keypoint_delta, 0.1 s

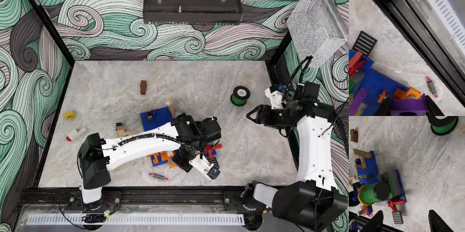R 307 669 359, -41 81 42, 89 45 0, 58. L 61 733 199, 11 98 -15, -66 -4 -75, 44. Camera 890, 1 88 48, 100 -1 0

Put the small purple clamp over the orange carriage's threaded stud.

R500500500504502500496498500 L491513486502507585449500514
